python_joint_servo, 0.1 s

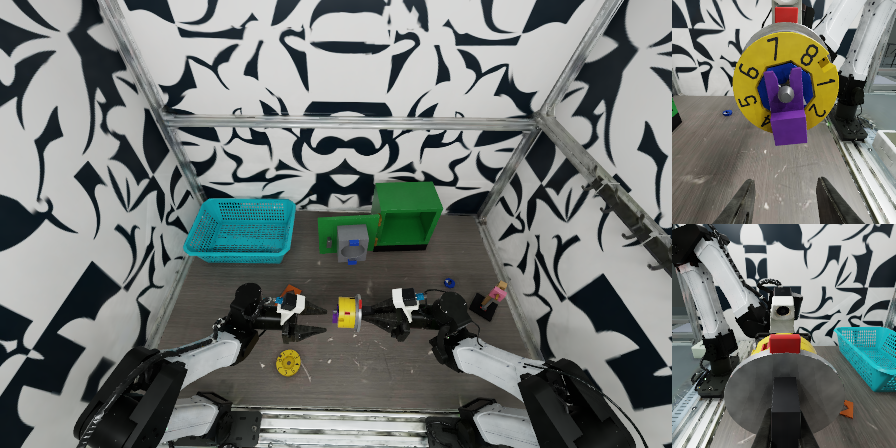R joints 24 78 23 63 -66 7, 208 -46 240, 0 100 5, 100 0 0, 14. L joints -22 79 22 46 69 10, 208 61 193, -1 -100 -6, -100 1 1, 45. Camera -60 27 873, 65 0 -76, 2 -100 1
right.servo_j([0.411, 1.360, 0.395, 1.102, -1.155, 0.116])
right.gripper.move(0.014)
left.servo_j([-0.380, 1.374, 0.382, 0.805, 1.211, 0.177])
left.gripper.move(0.045)

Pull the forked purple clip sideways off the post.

right.servo_j([0.411, 1.384, 0.417, 1.098, -1.164, 0.128])
right.gripper.move(0.000)
left.servo_j([-0.392, 1.382, 0.381, 0.850, 1.173, 0.143])
left.gripper.move(0.044)
